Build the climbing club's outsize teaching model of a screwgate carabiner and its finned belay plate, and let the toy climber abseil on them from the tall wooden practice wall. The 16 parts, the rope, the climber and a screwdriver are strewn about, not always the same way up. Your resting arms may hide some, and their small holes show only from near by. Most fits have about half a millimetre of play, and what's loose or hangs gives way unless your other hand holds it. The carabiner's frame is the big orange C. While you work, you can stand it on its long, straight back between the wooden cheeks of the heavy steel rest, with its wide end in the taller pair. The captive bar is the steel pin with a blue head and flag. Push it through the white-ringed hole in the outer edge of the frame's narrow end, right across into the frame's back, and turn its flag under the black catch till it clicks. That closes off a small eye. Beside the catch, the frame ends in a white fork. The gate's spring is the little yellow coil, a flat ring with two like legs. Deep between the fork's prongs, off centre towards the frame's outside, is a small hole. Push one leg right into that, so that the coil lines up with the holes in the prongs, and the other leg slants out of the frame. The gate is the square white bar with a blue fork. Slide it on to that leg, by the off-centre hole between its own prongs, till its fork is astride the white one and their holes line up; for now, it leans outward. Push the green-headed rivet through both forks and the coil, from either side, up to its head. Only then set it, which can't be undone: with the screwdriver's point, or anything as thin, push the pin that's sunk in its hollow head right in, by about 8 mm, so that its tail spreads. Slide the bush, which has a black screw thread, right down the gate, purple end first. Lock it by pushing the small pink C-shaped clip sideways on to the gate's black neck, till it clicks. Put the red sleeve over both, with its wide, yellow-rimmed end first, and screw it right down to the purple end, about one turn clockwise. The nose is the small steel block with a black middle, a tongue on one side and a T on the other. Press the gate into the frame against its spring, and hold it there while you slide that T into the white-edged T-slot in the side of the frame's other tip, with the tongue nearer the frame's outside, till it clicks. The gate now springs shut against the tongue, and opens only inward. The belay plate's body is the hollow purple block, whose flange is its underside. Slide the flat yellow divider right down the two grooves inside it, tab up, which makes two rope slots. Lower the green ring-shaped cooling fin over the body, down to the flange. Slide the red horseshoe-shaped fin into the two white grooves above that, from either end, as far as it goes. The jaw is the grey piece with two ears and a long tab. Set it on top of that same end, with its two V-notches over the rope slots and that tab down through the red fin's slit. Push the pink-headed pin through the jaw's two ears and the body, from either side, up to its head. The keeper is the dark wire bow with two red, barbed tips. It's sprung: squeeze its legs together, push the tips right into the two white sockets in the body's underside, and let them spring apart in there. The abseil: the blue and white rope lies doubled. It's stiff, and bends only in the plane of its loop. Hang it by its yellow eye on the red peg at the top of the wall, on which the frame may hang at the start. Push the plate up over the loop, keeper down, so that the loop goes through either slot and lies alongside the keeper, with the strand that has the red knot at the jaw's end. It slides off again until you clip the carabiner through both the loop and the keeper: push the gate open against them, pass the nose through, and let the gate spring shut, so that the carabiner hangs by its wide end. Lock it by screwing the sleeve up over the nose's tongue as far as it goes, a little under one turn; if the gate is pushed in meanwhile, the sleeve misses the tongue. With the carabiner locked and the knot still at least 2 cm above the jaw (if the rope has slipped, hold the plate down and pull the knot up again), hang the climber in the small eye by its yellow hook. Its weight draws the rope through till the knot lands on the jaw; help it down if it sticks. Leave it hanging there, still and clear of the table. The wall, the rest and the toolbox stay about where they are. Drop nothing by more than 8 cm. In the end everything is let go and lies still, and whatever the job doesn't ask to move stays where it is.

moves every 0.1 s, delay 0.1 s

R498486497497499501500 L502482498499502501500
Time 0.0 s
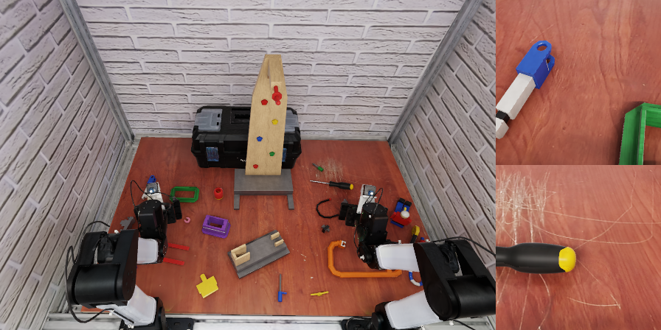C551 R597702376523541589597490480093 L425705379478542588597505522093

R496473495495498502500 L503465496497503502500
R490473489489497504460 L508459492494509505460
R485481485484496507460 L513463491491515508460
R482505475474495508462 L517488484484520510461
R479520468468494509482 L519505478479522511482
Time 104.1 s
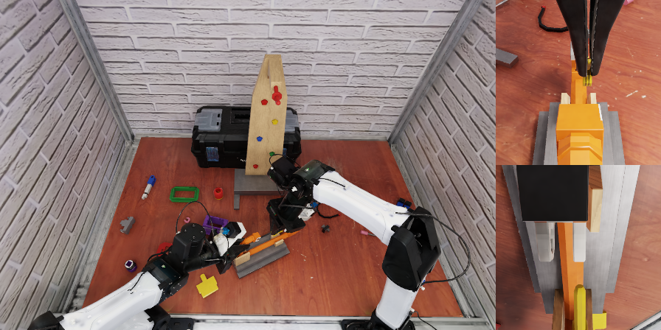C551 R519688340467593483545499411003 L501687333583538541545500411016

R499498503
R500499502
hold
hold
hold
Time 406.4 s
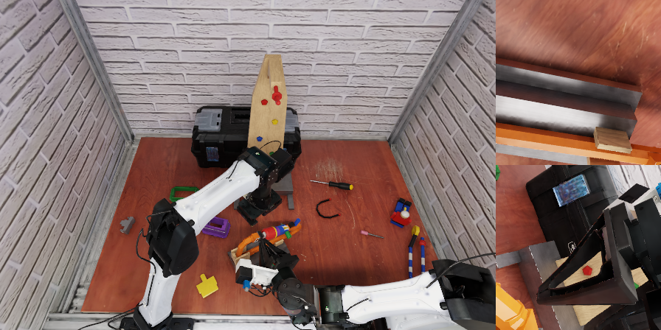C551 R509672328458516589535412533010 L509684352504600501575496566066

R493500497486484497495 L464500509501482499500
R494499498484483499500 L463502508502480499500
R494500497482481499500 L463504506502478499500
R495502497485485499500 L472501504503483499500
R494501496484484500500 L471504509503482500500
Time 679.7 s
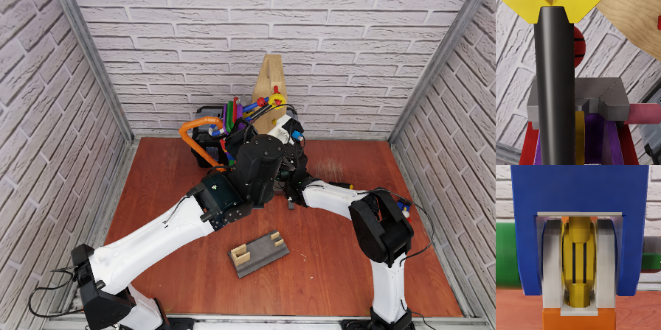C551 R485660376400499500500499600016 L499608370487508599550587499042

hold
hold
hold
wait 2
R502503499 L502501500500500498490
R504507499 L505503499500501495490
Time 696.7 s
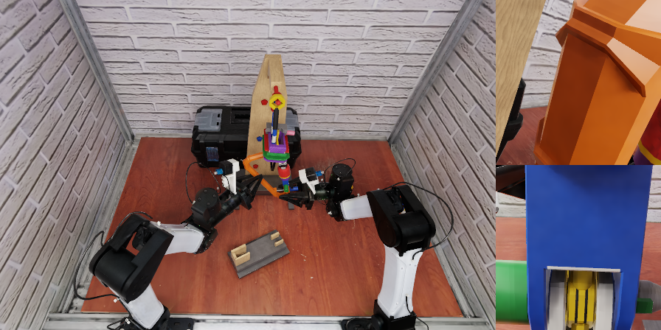C551 R526686375400502500500497600036 L510664376573489568560461430016

R500502501 L499498501
R500498502
R500497501
R500497501 L501498500
R500497501 L501498500
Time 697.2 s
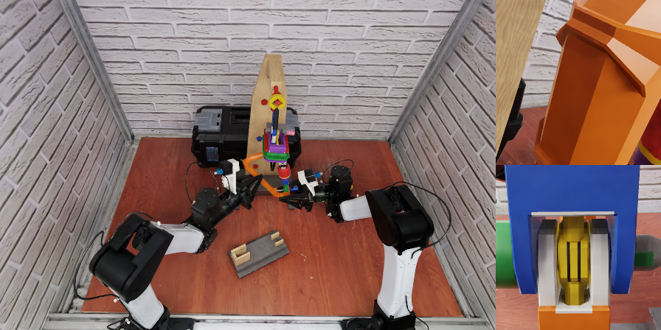C551 R526688375400503501501501600036 L510664376573489568560461430016

R500497500
R500497500
R500497500
R500497500
R500497500
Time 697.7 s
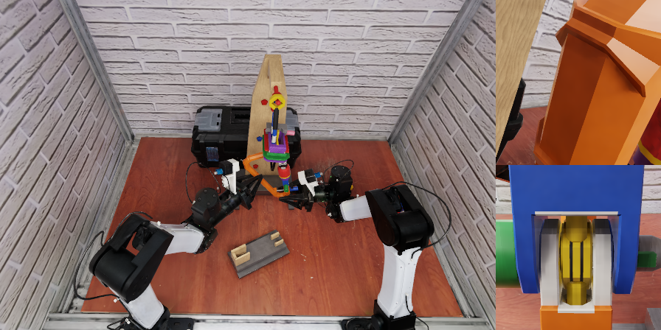C551 R526688375400503501501500600036 L510664376573489568560461430016

R500497500
R500497500
R500497500
R500498500
R500497500
R500498500
R500498500
R500498500
R500498500
R500498500
R500498500
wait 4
R512485500
R524471500
R535456498500503500524
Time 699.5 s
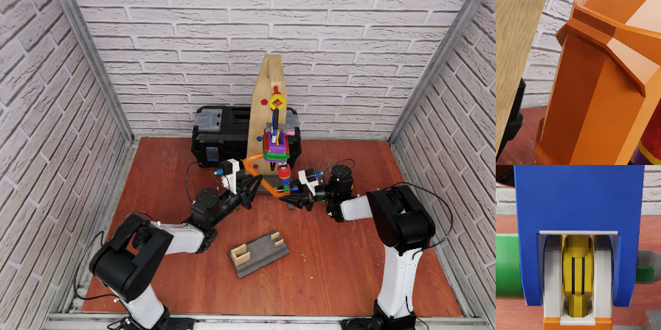C551 R527686375400503502502499600036 L510664376573489568560461430016

R539451494500505500524
R535458487499506499513
R531468482496508498500
R517479484493509497500
R506484488492511496500
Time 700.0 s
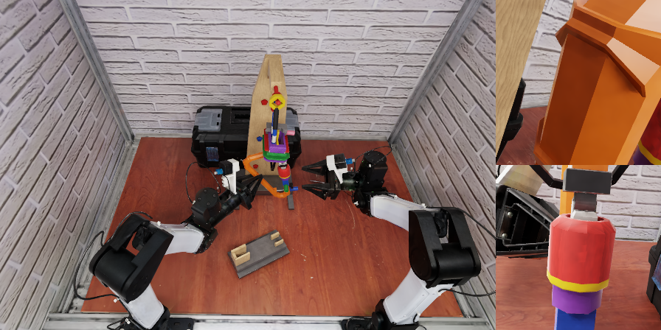C551 R542662373401502513512489599060 L510664376573489568560461430016

R489492496492512494500
R478498502491512493500
R474506504492515494500
R478507507494519495500
R486507507498524497500
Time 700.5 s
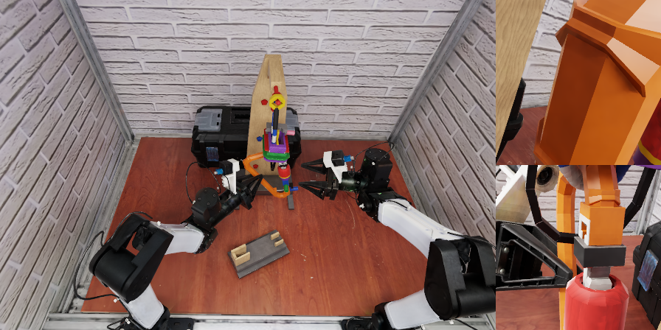C551 R537655370404508526525489596060 L510664376573489568560461430016

R490509506499527499500
R493509508500529501500
R494506511502530502500
R497502513504531502500
R499500514505532503500
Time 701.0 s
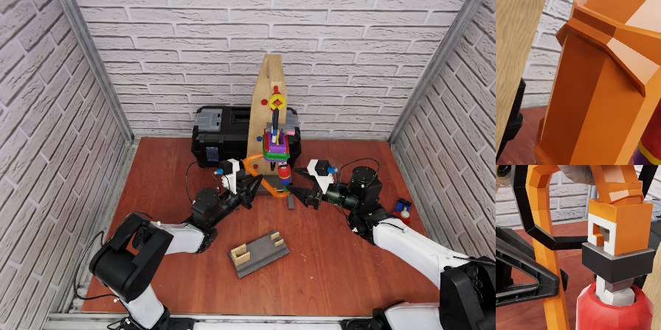C551 R530658368415510551550488586060 L510664376573489568560461430016

R501499515505532503500
R502499516505532503500
R504498517506533503500
R505498516506533503500
R506501517505533503500
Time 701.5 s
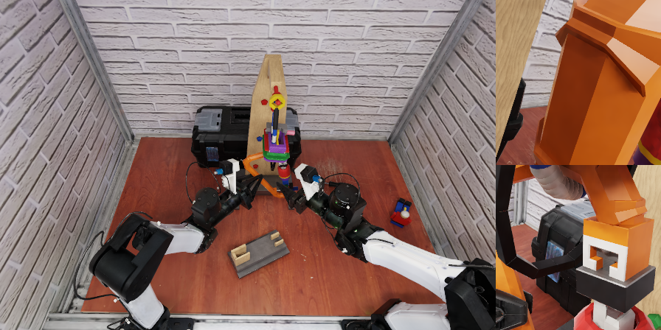C551 R526656370436505577575483564060 L510664376573489568560461430016

R508506517504533502500
R509506517504533502500
R509501515506533502500
R509495513507533503500
R509491511508532503500
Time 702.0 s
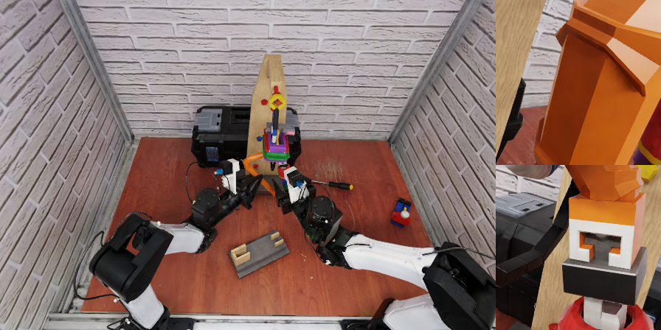C551 R526660373466502594592480534060 L510664376573489568560461430016

R510491509508532503500
R511493506508532503500
R510496504507531503500
R510497502507531503500
R509497501505523502500
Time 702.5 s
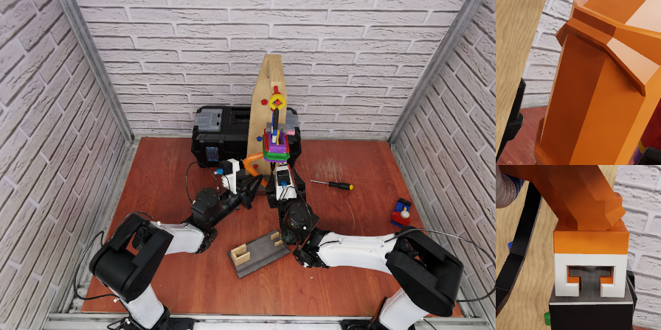C551 R526658375500493600598479499060 L510664376573489568560461430016

R508498500503515502500
R507499498502508502500
R502501499501504501500
R498503500
R495504501
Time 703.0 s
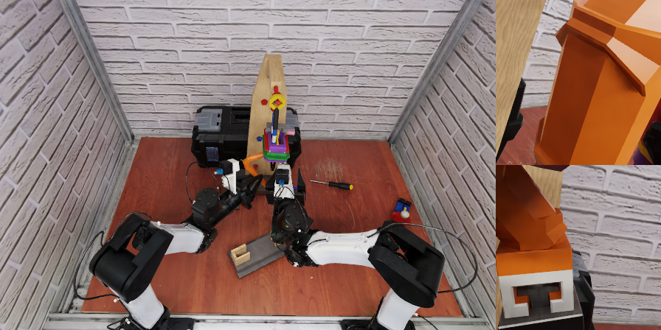C551 R530656375517489598596481482060 L510664376573489568560461430016

R495505501
R495505501
R497503500
hold
hold
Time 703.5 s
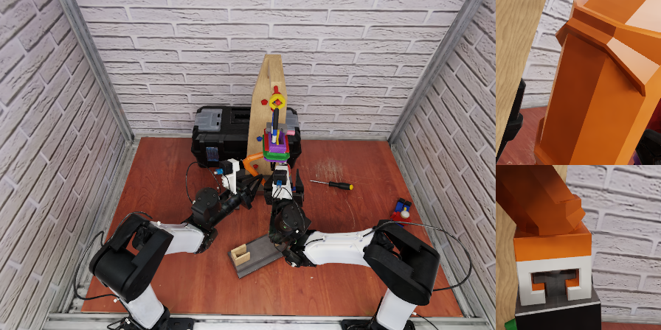C551 R529657375517489598596480481060 L510664376573489568560461430016

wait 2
R500500500500500500495
R500500500500500500495
R500500500500500500494
R500500500500500500494
R500500500500500500494
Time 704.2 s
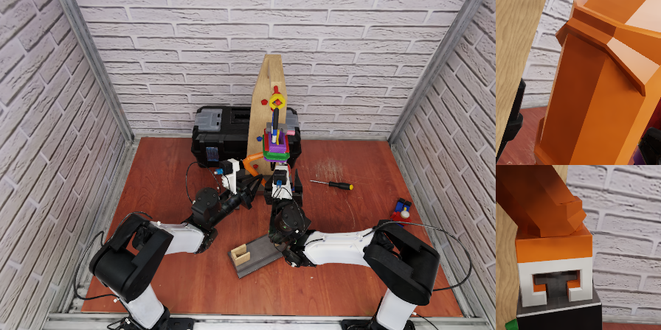C551 R529657375517489598596481481053 L510664376573489568560461430016

R500500500500500500494
R500500500500500500494
R500500500500500500494
R501500501500500500494
R501500501500500500494
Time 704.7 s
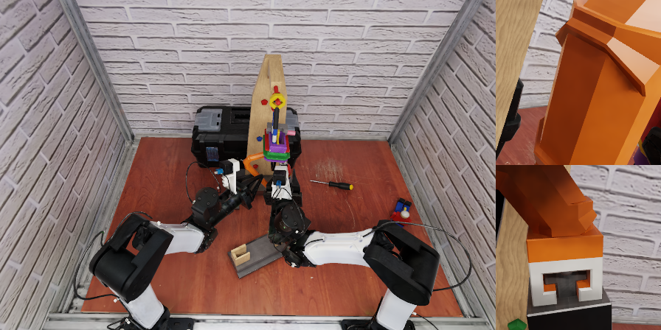C551 R528657375516489598596481482042 L510664376573489567559461429016

R502500501500501500494
R502500501500501500494
R502500501500501500494
R502500501500501501495
R502500500500501501495
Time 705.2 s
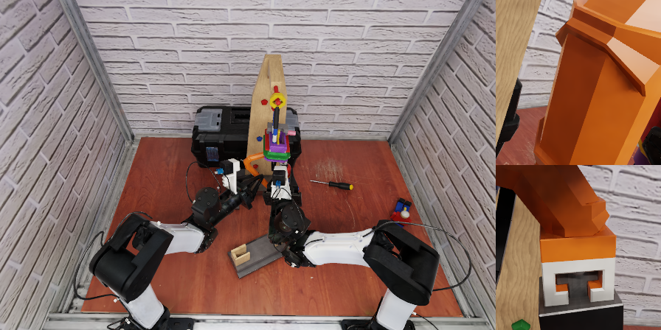C551 R528657375515489598597480483036 L510664376573489567559461429016

R501500500500501500507
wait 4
R504500501
R506499502
R505499502500495500500
R504499502499489500500
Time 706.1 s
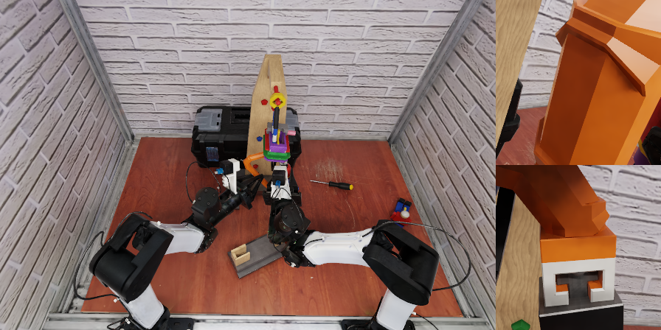C551 R527657375515489598596480483036 L510664376573489567559461429016

R504499502497484499500
R504498500496481499500
R503498500496480500500
R503500501495480500500 L500501499
R503500501495480500500 L500502499
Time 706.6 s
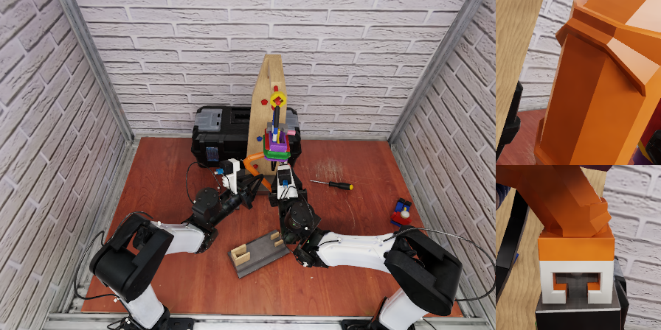C551 R527657376496492600598479502036 L510664376573488568559461429016

R502500500495480500500 L500502499
R502501499495480501500 L500502499
R503501498495480501500 L500502499
R503501498495479501500 L500502499
R503501497495479501500 L500502498
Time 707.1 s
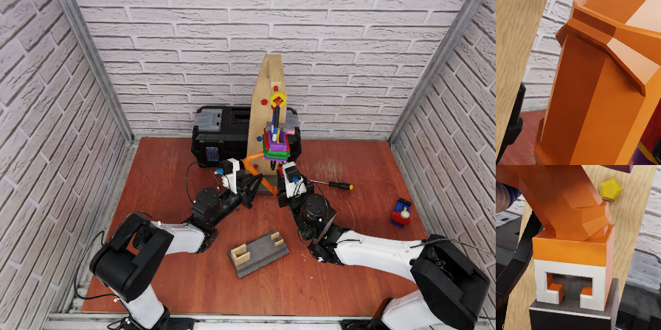C551 R527657376472497596594479527036 L510664377572488568560461430016

R503501497495480501500 L501502498
R503501497495480501500 L501502498
R503501496495481501500 L501502498
R503500496495481500500 L501502498
R503500495495481500500 L501502498
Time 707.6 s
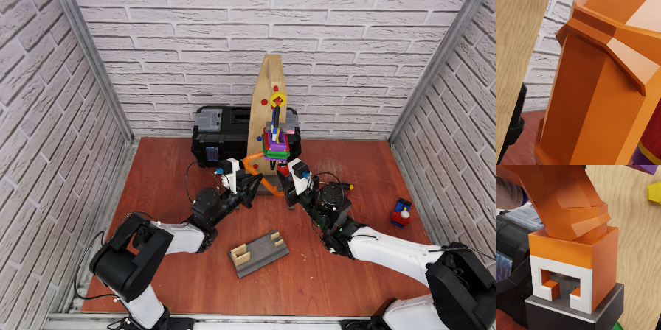C551 R526657377449502586584481551036 L510664377572488568560461430016

R503500495495480500500 L501501498
R502499496495480500500
R502497496495480500500
R502497496495481500500
R502498497495481500500
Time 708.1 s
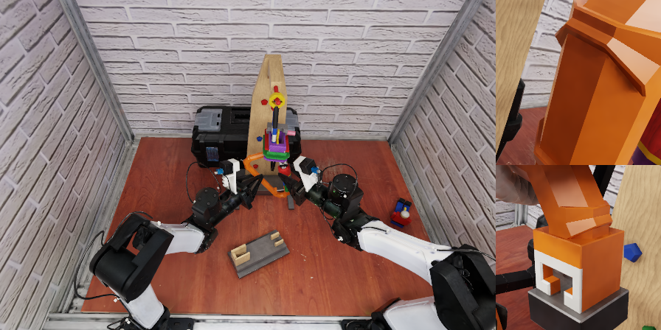C551 R526658376429507570569484571036 L510664376573489567559461430016

R501497498495480500500
R501497498495480500500
R501497497496480500500
R502498497496480500500
R502497496497480500500
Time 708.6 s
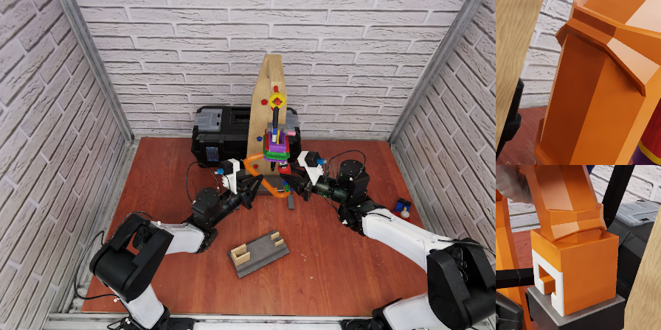C551 R526657376415511551550490586036 L510664376573489567559461429016

R502498496496480500500
R502498495497480500500
R502498495496480500500
R502498495497480499500
R503498494497479499500
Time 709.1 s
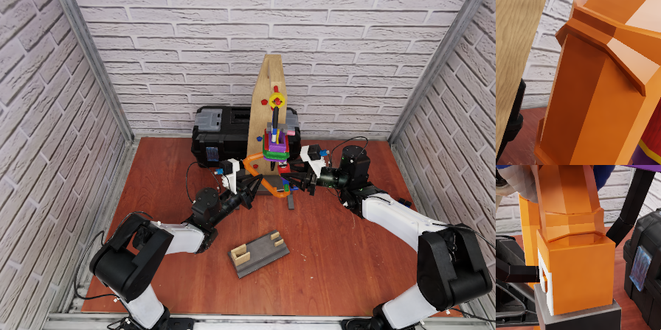C551 R526657376405512529528494596036 L510664377573489568560461430016

R503498494497479499500
R505498493496479500500
R505498492496479500500
R506498492496479501500
R507499491495480501500 L502501498
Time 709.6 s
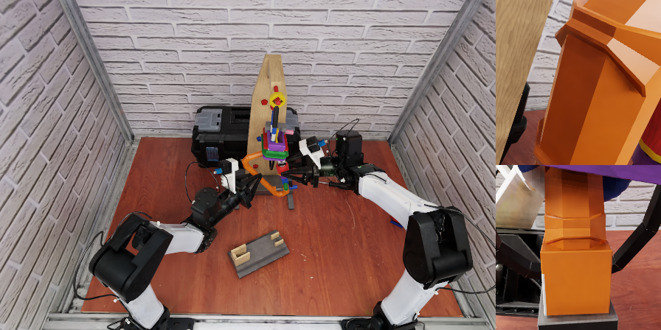C551 R525657377401515503503498600036 L509664377571489569561461431016

R508500490494480501500 L503502497
R510500488495487501500 L505502496500503500490
R511500486496492502500 L506502495500504500490
R512500486496496502500 L507501494500504500490
R511499488496498503500 L506500496501504500490
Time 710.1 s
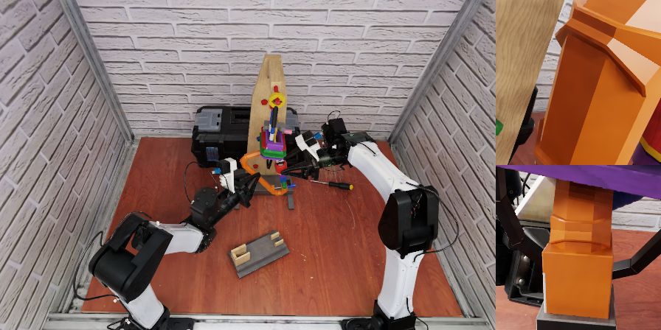C551 R524657377402516485485500599036 L508664377571489570561461431016

R508498493496499503500 L503500499
R505498497496500503500
R504498498496500503500 L499500502
R504498499497500503500 L499500503
R503498500497500503500 L498500503
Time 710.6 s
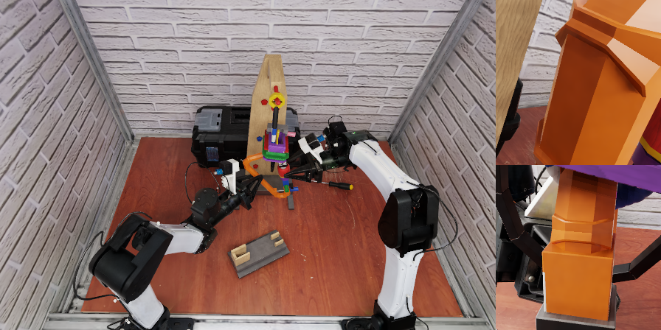C551 R526657375403516483483501599036 L510664376574489567559461429016

R502498501498501503500 L498500503
R502498501 L498500504
R502498501 L498499504
R502498500 L498499503
R501498500 L498499503
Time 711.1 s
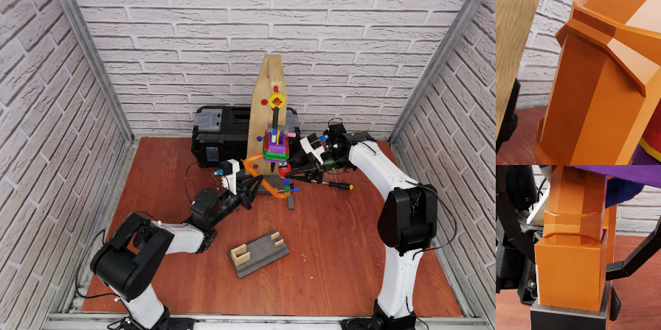C551 R526657375402512483483503599036 L510664376574488566558461428016

R501498499 L498499503
R502498499 L498499503
R502498499 L498499502
R501498499 L498499502
R501498499 L498499502
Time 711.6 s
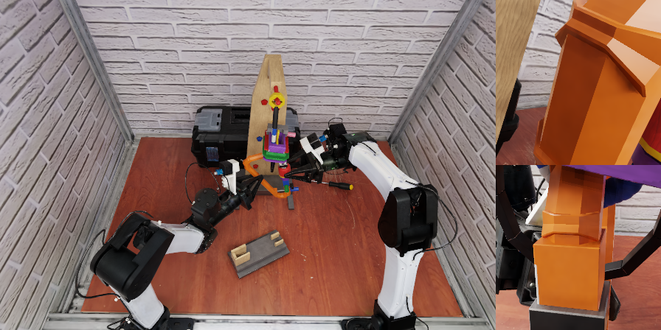C551 R526657375402512483483503599036 L510664376574488567558461429016

R501498499501500499524 L498499502
R501498499501500499524 L498499502
R500498497500499499515 L498499502
R493497493 L498499502
R492497492499497500500 L498499502
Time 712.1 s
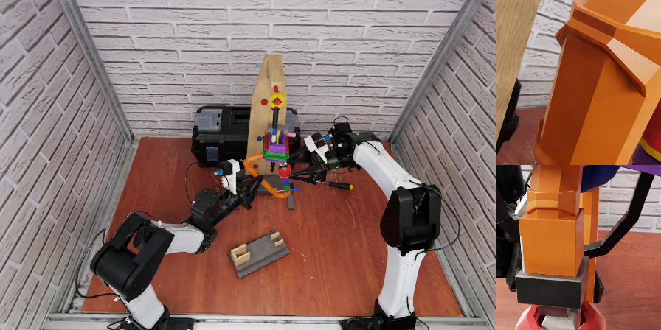C551 R529657377402513487487501599059 L510664376574488567558461429016

R492501494498498500500 L498499502
R493503495499503500500 L498499502
R493504496500509500500 L498499502
R493500498503513500500
R493487508508512502500
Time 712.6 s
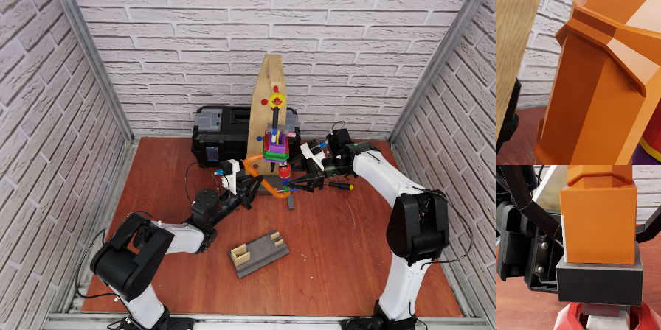C551 R527661371402515487488507599060 L510664376574488566558461428016

R494485514510517503500
R495487515509521503500
R497488515510525502500
R498484516511527503500
R499483516511529503500
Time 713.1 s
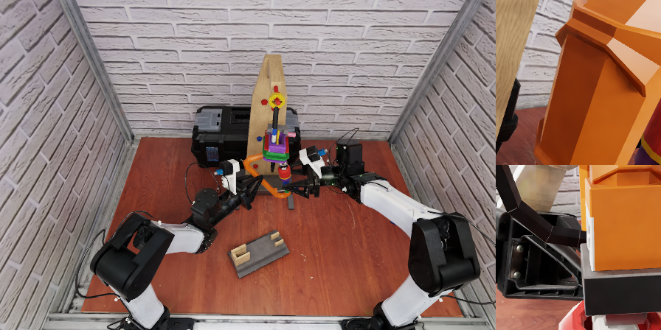C551 R525661371402517509509501600060 L510664376574488566558461428016

R501483516511529504500
R502483515511530504500
R503483515512530504500
R505483514512531504500
R506483514512531504500
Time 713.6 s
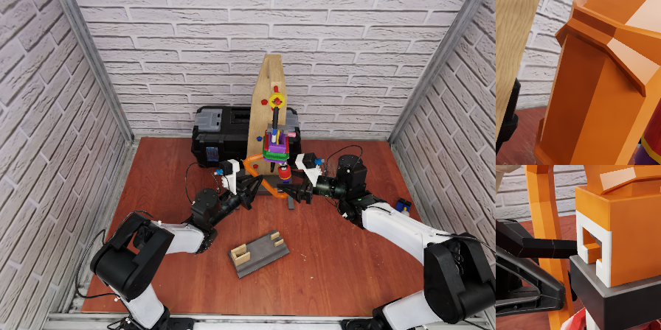C551 R524661372410517540540494592060 L510664376574488566558461428016

R507483513512531505500
R508482513512531505500
R510482512512531505500
R511482511511531505500
R511481510512531506500
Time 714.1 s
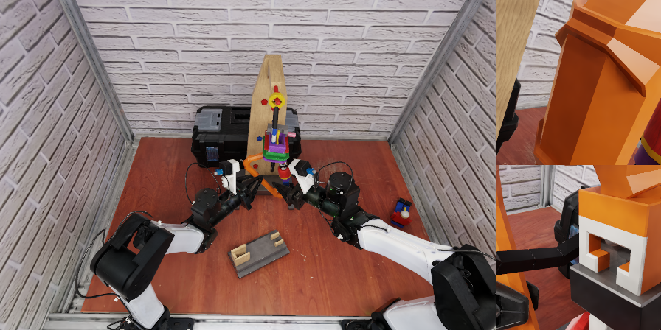C551 R524661374428514568567485573060 L510664376574488566558461428016

R512481509512532506500
R512481509512532507500
R513482508512532507500
R513485509511531507500
R514488508511532506500
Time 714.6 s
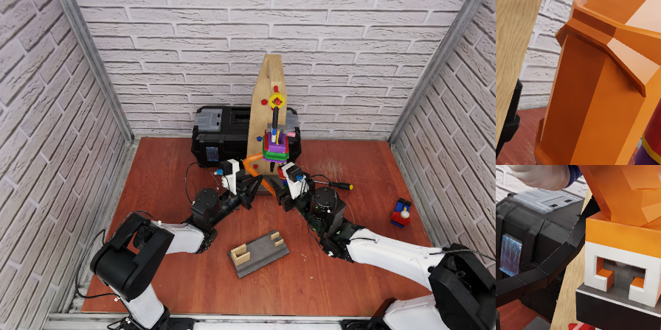C551 R524660374454507589586479546060 L510664376573488567559461429016

R514488508511532506500
R513487507511532506500
R513484507511532506500
R514483505511532507500
R514483503511531507500
